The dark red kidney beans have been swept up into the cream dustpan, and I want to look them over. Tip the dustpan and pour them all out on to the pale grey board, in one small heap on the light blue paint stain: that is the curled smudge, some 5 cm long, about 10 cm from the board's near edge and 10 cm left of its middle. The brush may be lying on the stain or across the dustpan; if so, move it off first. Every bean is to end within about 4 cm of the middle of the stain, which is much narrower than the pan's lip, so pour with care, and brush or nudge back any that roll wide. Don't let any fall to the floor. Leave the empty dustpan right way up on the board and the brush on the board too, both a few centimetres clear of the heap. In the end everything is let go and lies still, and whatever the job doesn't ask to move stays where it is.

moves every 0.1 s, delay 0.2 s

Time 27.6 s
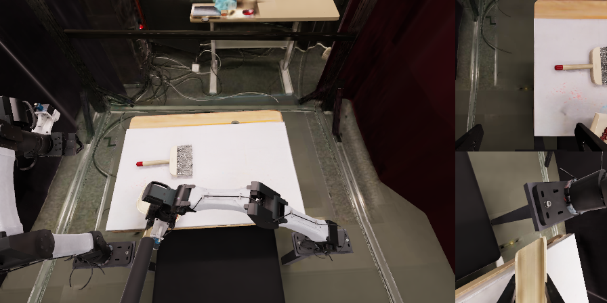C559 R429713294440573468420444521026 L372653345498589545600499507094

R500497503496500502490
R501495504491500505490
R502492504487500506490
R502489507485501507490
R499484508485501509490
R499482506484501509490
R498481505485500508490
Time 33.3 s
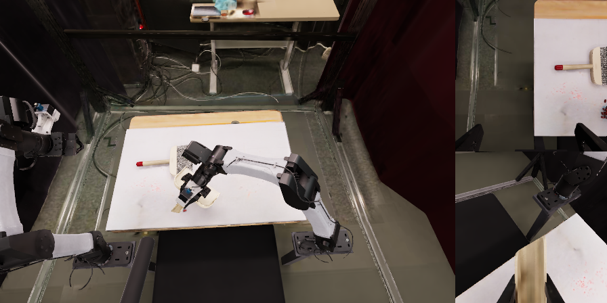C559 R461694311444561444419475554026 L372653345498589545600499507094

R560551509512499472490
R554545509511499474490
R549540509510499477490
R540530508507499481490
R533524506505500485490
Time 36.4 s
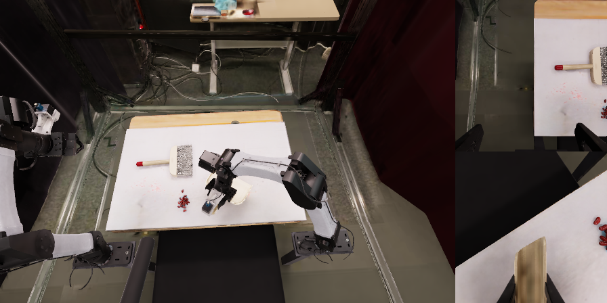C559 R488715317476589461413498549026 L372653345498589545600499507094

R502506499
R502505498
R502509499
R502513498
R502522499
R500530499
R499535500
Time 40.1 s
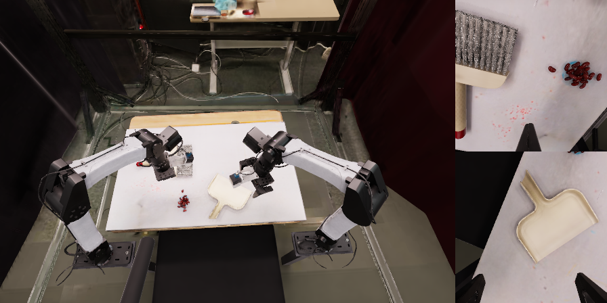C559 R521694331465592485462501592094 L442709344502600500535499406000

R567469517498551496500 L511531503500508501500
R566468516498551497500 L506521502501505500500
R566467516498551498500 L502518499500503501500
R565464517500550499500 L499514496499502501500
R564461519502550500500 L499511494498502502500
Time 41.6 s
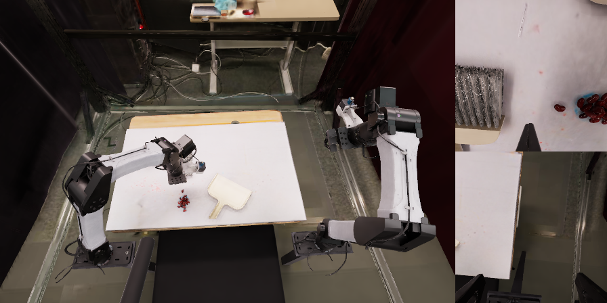C559 R592658354494592539599500515094 L449722347501600502521501402000

R504492505503504500500 L497507492496501502500
R503492505503502500500 L497507492496501502500
R502492505503502499500 L496507492497501503500
R502493506503501499500 L496507492497501503500
R502492506503501499500 L496507492497501503500
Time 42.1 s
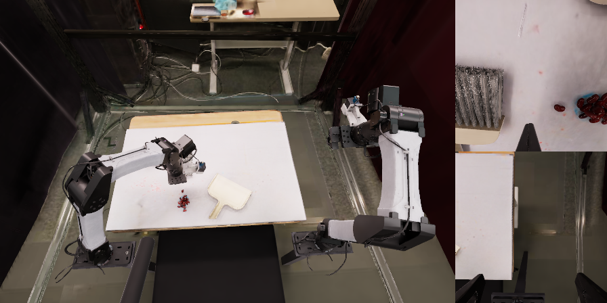C559 R594657354496592539600501508094 L449722347501600502521501402000

R502492506503501499500 L497507492496501502500
R502492506503501499500 L497507492496501502500
R502493506503501499500 L497507492497501502500
R502493506503501499500 L497506493497501502500
R502493506504501499500 L497505493497501502500
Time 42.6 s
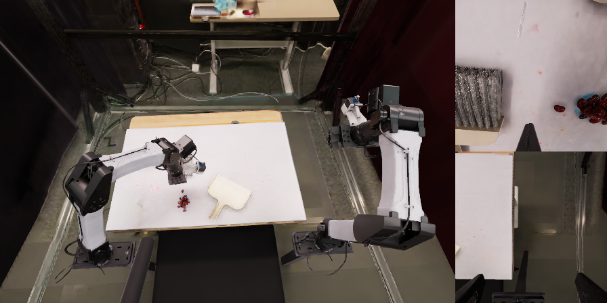C559 R594657354496592539600501508094 L449723347501600501521501402000

R502493506504501499500 L498504494497501502500
R502492506504501499500 L498504494497501502500
R502492506504501499500 L498504494497501502500
R502493506504501499500 L498503494498501502500
R502493506504501499500 L498503494498501502500
R502493506503501499500 L498503495
R502493506503501499500 L497503495
R502492506504501499500 L497503495
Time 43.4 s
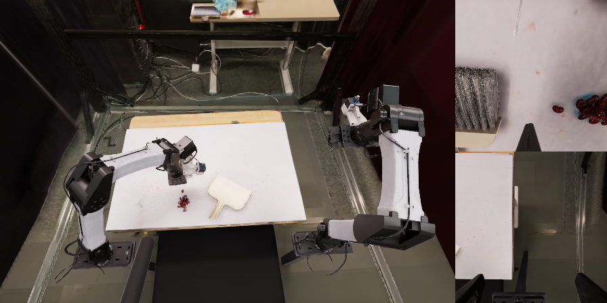C559 R594657354496592539600501508094 L449724346500600501520501402000

R502493506504501499500 L497503495
R502492506504501499500 L497503495
R502492506504501499500 L497503495
R502492506504501499500 L497503496
R502492506504501499500 L497502496
R502492506504501499500 L498502498
R502493505503501499500 L498501498
R501495505 L499501499
R501497504
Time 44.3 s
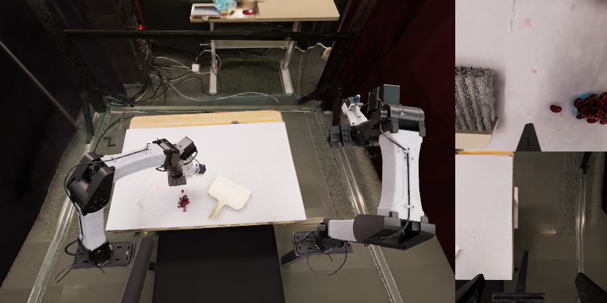C559 R594657354496592540600501507094 L449724346499600499520500402000

R501499504
R500499503
R500499503
R500499503
R500499503
R500499503
R500499503 L500502500500501500500
R500499503 L501507500500502500500
R500499503 L502514500500504499500
R500499503 L504520500500506499500
R500499502 L505519502500505499500
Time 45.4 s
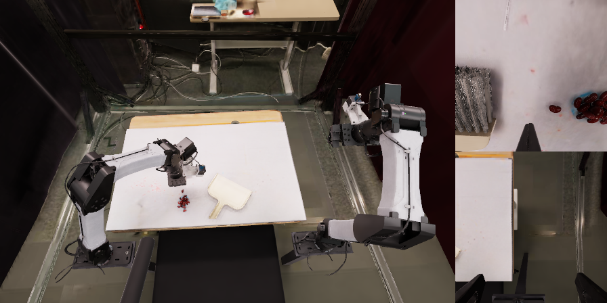C559 R594656355497591541600501506094 L448725345498600498519499402000

L507515503501504498500
L506509501502502497500
L506504498502501497500
L506502493
L507499488
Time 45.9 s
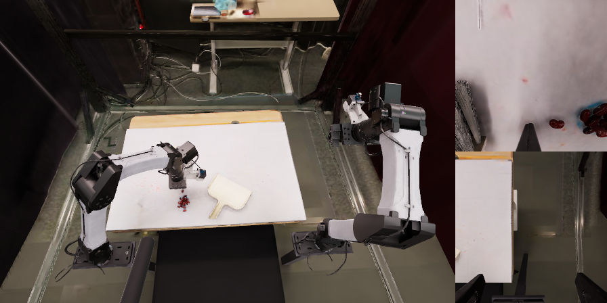C559 R595656355497591541600501506094 L448730344497600497514497401000

L508498484
L508496480499500497500
L507497478498499497500
L506494478498498497500
L505492479498497497500
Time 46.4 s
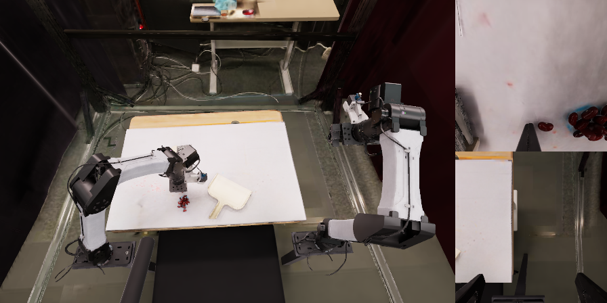C559 R595655355497591541600501506094 L449730341496600500512501401000

L505494480498497497500
L504491487499497496500
L503487494499497496500
L503475502499498496500
L502463508500498496500
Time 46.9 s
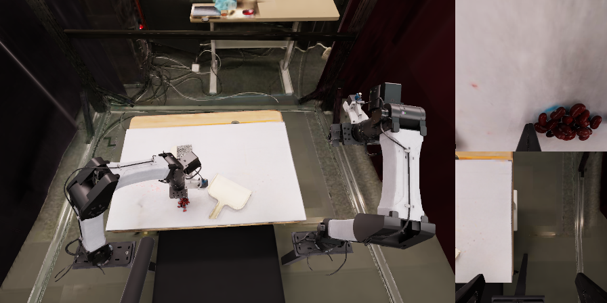C559 R595655355497591541600501506094 L450730335496600499512499401000

L506454504501497495500
L508451496502495495500
L508463478501493496500
L510477465501491496500
L511488462500491497500
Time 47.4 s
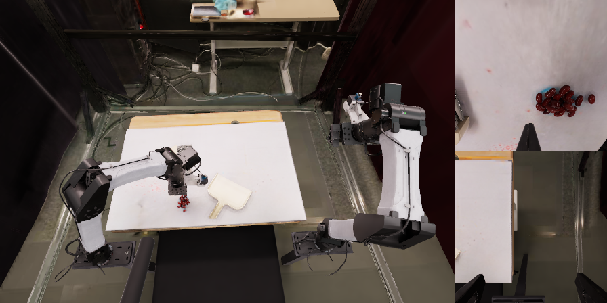C559 R595655355497591541600501506094 L450721334496600498513499401000

L509495464500490497500
L510495474501489496500
L510494478502489495500
L512493483503491494500
L512493487503492493500
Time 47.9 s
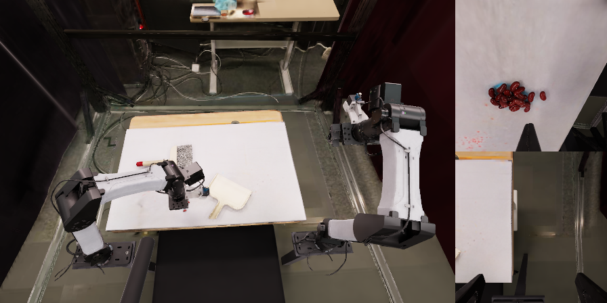C559 R595655355497591541600501506094 L452721320493600497519498402000

L511494492502493493500
L510495494502493493500
L510495495502494494500
L510495493502495494500
L511494493502495494500
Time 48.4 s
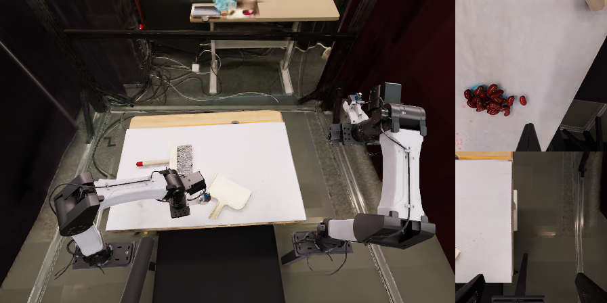C559 R595655355497591541600501506094 L454723314493600497524499403000

L510495493502495494500
L509495496502496494500
L508494499502496494500
L508493501501497494500
L508494502501497494500
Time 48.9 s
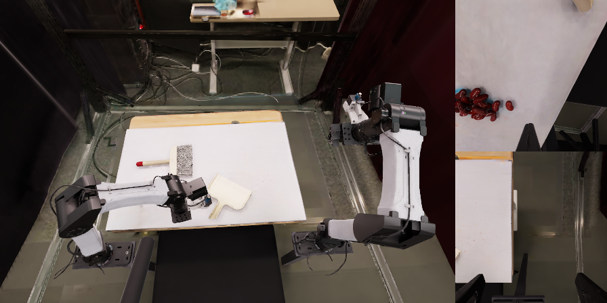C559 R595655355497591541600501506094 L455725311493600498526500404000

L507495501501497494500
L500500500500500500500
L500500500
hold
L502499501
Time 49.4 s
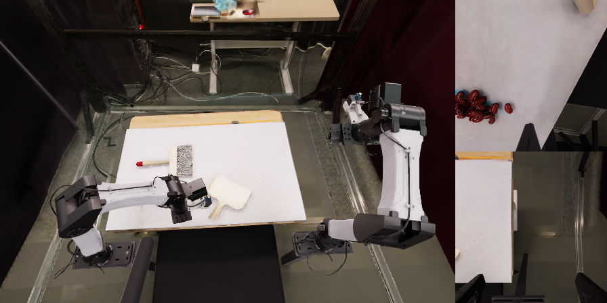C559 R595655355497591541600501506094 L455725311494600498527500404000

L502498501
L502498501
L503497501
L503497501
L503497501
L503497501
L503497501
L503497501
L503497501
L503498501
L502498501
L502498501
L501499501
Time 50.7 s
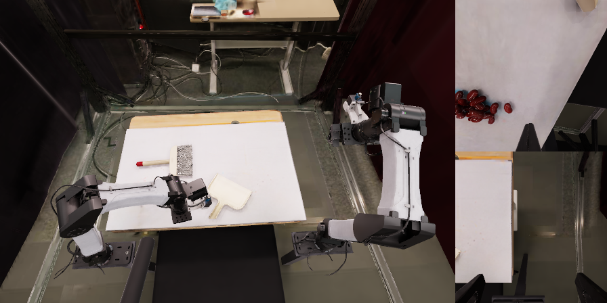C559 R595655355497591541600501506094 L455725311493600498527499404000

L501499501
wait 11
L504500501501499497500
L506502501502498495500
L507509500502497495500
L505515499501497495500
L503517498501497496500
L503518498500498498500
L501515500
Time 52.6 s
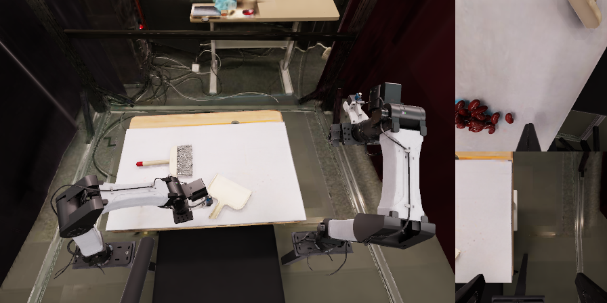C559 R595655355497591541600501506094 L457728312498600500528501404000

L499514501
L495514504
L492514508
L490514511
L489512514
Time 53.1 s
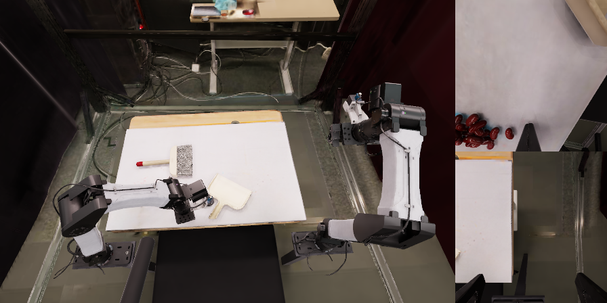C559 R595655355497591541600501506094 L458730313501600501529501404000

L488512517
L487513519500500503500
L488514517500500503500
L488513515500500504500
L490503508500500505500
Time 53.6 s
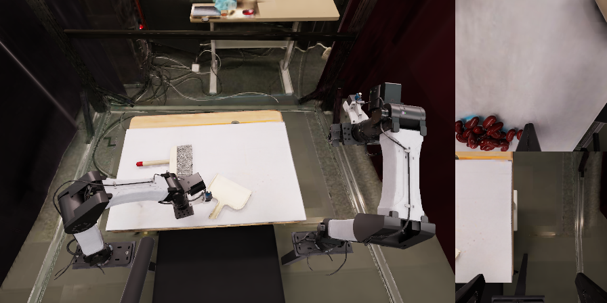C559 R595655355497591541600501506094 L457730317503600499530498405000

L491494501501500505500
L493478496501499504500
L495465492500499503500
L487454497501494500540
L478450501502489497540
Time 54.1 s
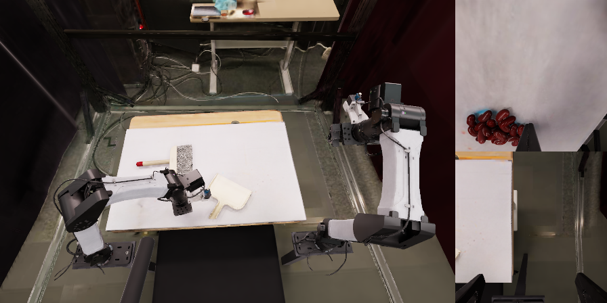C559 R595655355497591541600501506094 L455728319500600499530498405000

L460457506502482496540
L448463510502477496540
L441469510501475496540
L442470509501475496528
L454477506500480497512
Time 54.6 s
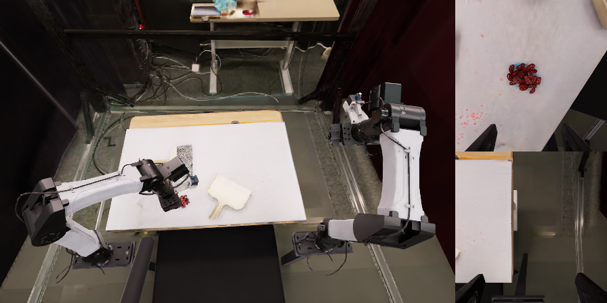C559 R595655355497591541600501506094 L446709323508599505545501411074

L465484502499484498500
L480495497498491500500
L489501494497495500500
L494505494497497500500
L496506495498497500500
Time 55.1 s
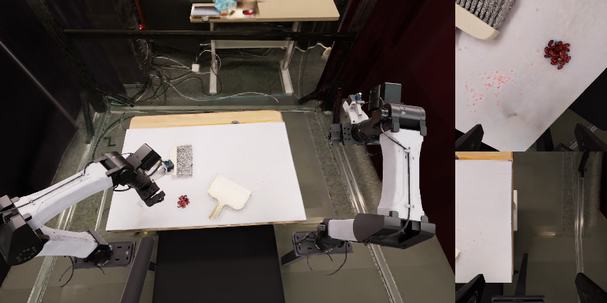C559 R595655355497591541600501506094 L432700327511599511563502423094

L500500500500500500500
L500500500
hold
hold
hold
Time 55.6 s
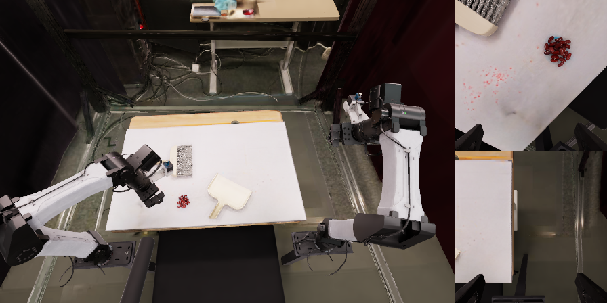C559 R595655355497591541600501506094 L431701326510599510564501423094

hold
hold
hold
hold
hold
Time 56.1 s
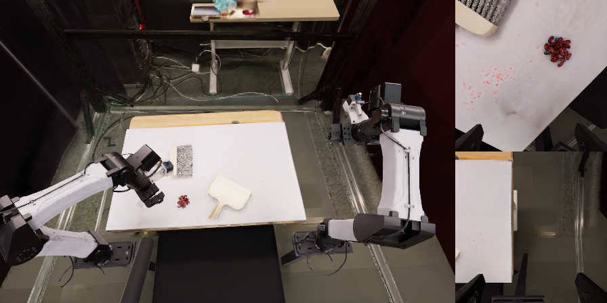C559 R595655355497591541600501506094 L431701326510599510564501423094

hold
hold
hold
hold
hold
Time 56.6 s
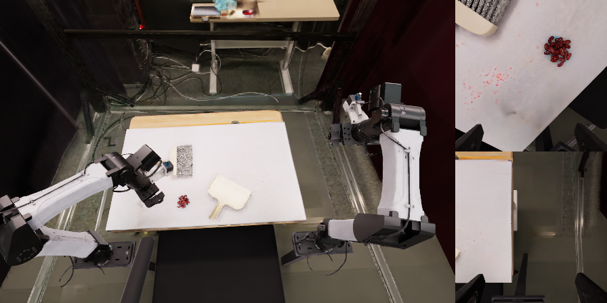C559 R595655355497591541600501506094 L431701326510599510564501423094

done
